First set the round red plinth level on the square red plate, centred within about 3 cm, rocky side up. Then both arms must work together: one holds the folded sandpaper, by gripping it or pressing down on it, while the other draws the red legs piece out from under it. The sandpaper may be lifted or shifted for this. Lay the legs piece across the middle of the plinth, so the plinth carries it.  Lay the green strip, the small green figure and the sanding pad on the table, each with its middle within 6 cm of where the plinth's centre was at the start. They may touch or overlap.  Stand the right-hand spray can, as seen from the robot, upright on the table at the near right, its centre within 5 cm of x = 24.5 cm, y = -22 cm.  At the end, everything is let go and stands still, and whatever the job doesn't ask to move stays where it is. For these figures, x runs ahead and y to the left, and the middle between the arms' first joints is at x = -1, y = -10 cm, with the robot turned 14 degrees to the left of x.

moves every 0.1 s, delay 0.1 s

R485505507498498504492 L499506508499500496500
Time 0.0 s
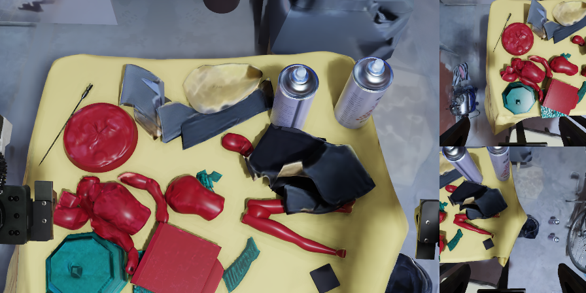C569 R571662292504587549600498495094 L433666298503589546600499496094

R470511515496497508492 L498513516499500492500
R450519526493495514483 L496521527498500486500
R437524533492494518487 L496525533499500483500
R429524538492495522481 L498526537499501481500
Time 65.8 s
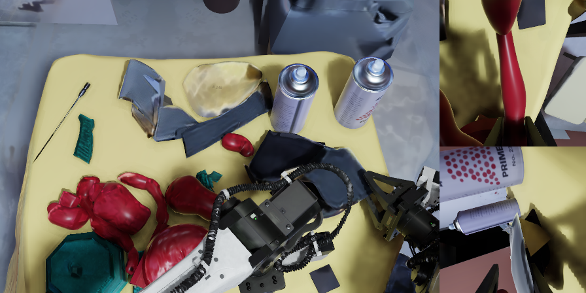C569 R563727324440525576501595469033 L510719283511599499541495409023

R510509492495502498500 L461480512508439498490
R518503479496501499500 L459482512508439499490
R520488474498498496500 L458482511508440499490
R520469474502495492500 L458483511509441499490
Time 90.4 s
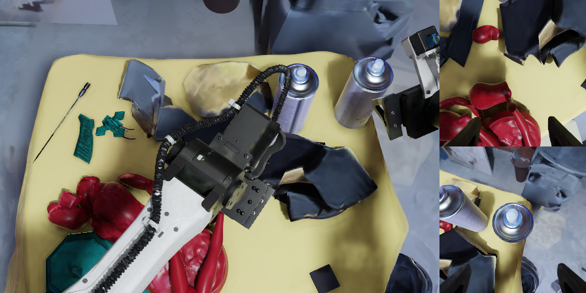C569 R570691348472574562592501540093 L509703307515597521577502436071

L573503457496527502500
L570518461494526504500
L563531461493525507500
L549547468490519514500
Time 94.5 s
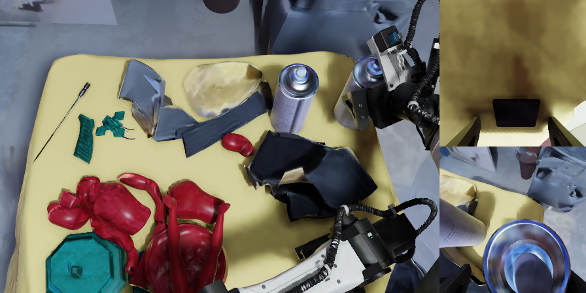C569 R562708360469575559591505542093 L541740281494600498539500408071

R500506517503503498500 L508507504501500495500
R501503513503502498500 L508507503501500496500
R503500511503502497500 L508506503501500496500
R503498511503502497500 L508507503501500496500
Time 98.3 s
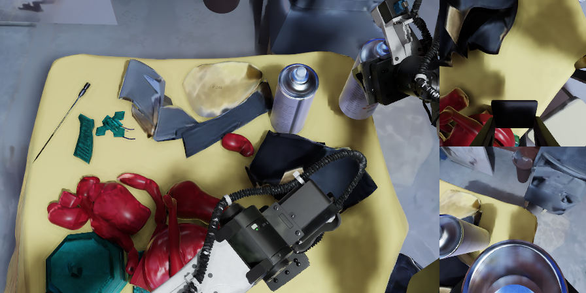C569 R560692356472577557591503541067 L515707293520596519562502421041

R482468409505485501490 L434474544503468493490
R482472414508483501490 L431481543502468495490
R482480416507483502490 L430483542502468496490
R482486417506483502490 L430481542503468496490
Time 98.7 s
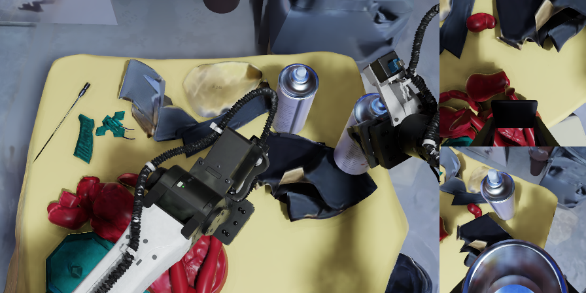C569 R553687328465577553585503552067 L493705309515596524584501445041

R483489416505483502490 L430481543504468497490
R484491414505483502490 L431486545505467497490
R483494413504483502490 L433490549505467498490
R484507422503485503490 L442506545501475499490
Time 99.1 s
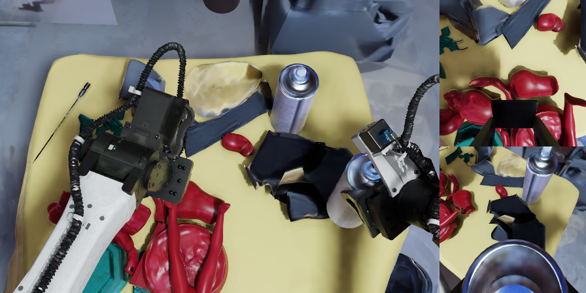C569 R548685304459576550577500563067 L470706321506596527597500475041

R485520431502487503490 L451516541499483499490
R488536448500491504490 L461527535497489499490
R490544460500494504490 L467531533497493499490
R492539473502496504490 L471532535498495499490
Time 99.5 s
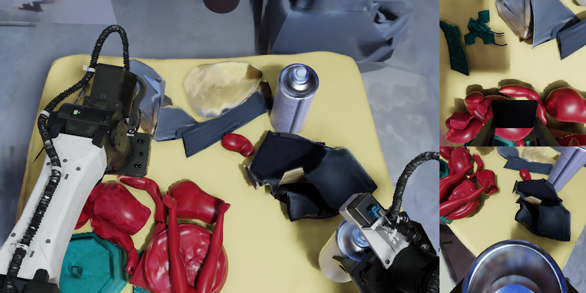C569 R543695285454577544572503570067 L455720329500599515600501491041

R495528485506497503490 L471532536499497498490
R496513496509497503490 L475525534501498498490
R497506502510498503490 L480518531503498498490
R498504503509498503490 L489507526505499498490
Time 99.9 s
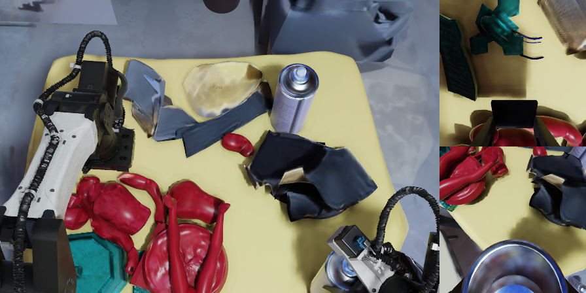C569 R543705281454578543571504570067 L446736335498600505600502495041

R498505502507498503490 L496501524507500498490
R497505501506498503490 L499499522508500497490
R497506501506498504490 L499500521508500497490
R497507500506498504490 L499498518507499497490
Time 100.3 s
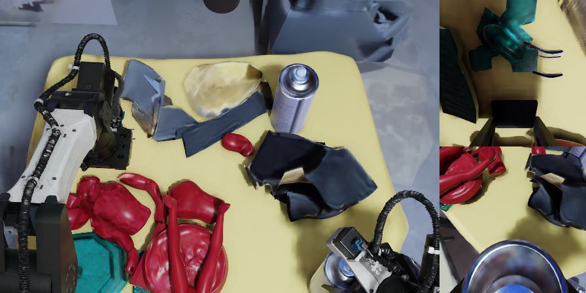C569 R543708281454577544571503570067 L446739337498600507600502495041

R497507500506498504490 L498496515506499498490
R497503500506498503490 L498495513505499498514
R497500500505498503490 L498495513505499498514
R498500498504498503490 L498495513505499498511
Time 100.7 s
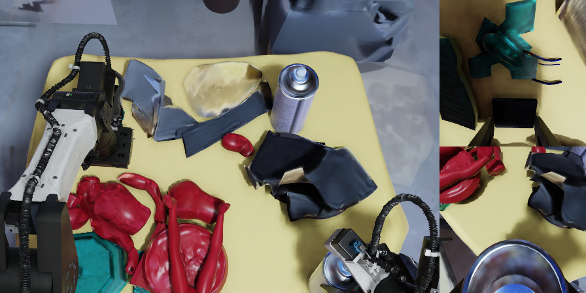C569 R543710282454576545571502570067 L446739338498600508600502495053

R498500497504498503490 L498494512505499498500
R497500497504498503490 L498494511504499498500
R497500497504498503490 L499494509504499498500
R498500497503498503527 L500495507
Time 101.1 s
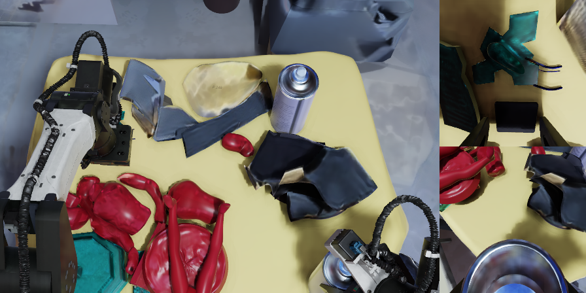C569 R542710282453575546571501571067 L445739340500599510600501496053

R498499498501499502528 L501495504
R499500498500499502520 L501496503
R500503497 L501496501
R501503497 L500496501
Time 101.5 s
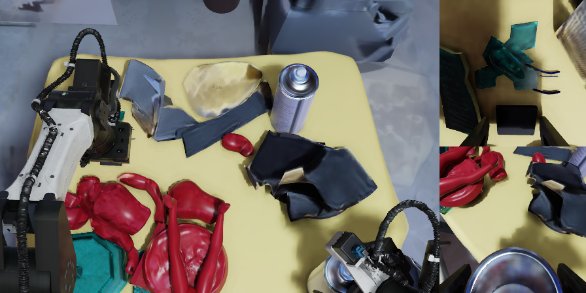C569 R542709282450572548569501572093 L446739341501599512600500496053

R501504497 L500497500
R501503498 L500483499
R501503498 L499468498
R508493492 L497452491
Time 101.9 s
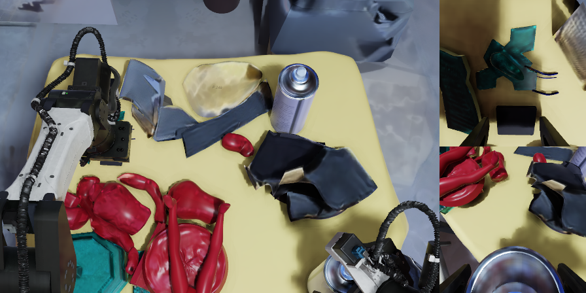C569 R542709282450572548569501572093 L446737342501599513600500496053

R514483486 L494441479
R519472480 L489434462
R518462478 L484430452
R516457479499496500500 L483433446
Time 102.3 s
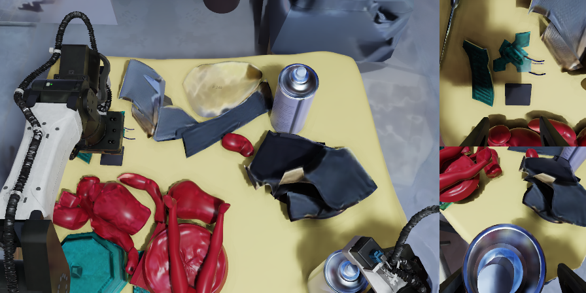C569 R550703279454573551573499568093 L443720339501599517600500496053

R514456480498495501500 L484442441495501500500
R513453486496494503500 L488461444492502500500
R514452490496494504500 L492474449491502500500
R509458491495494505500 L497488461491502500500
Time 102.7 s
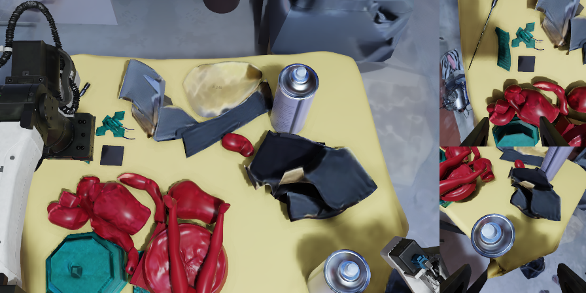C569 R559688278456573553573494568093 L437702328500598519600500497053

R505466491495495505500 L500496471492502500500
R496479488495495505500 L501500478493501500500
R492488489496497505500 L501500481495501500500
R490495490495498505500 L501500483495501500500
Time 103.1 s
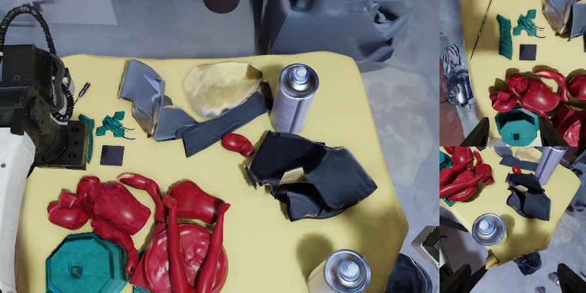C569 R562680277454573550570496571093 L437701325500599516600500496053

R492496493496499505500 L501500484496501500500
R493496494497499504500 L501499486496500500500
R494495495497499504500 L501498490
R495495496497499504500 L500499495
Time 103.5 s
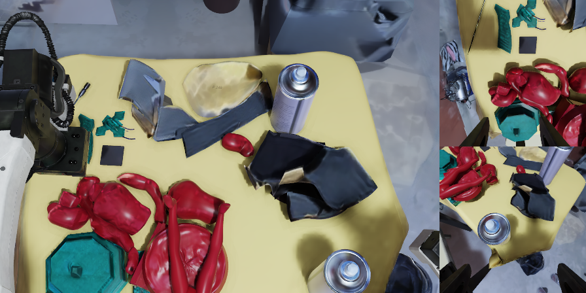C569 R561680276452573548570498572093 L437701321501599513600500495053

R497497498498500503500 L500500498
R498499499
hold
hold
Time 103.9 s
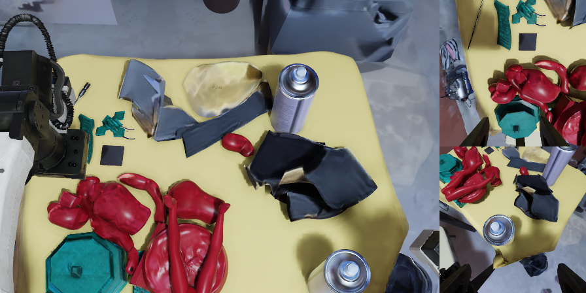C569 R560679275450573547570501572093 L437701321501599512600500495053

hold
hold
hold
hold
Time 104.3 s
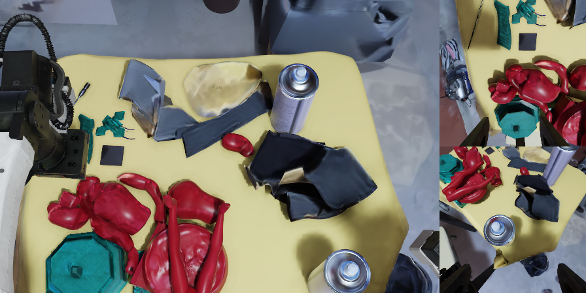C569 R560679275450573547570501572093 L437701321501599512600500495053

hold
hold
hold
hold
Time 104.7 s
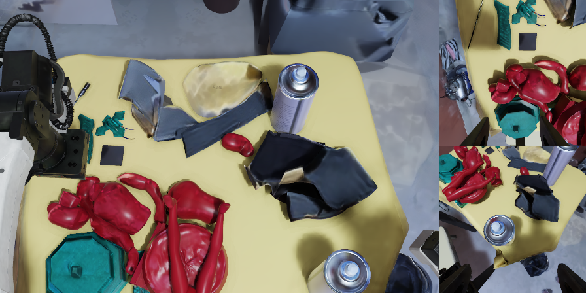C569 R560679275450573547570501572093 L437701321501599512600500495053

hold
hold
hold
hold
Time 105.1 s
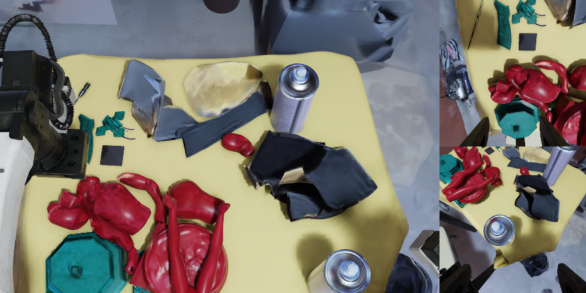C569 R560679275450573547570501572093 L437701321501599512600500495053

done
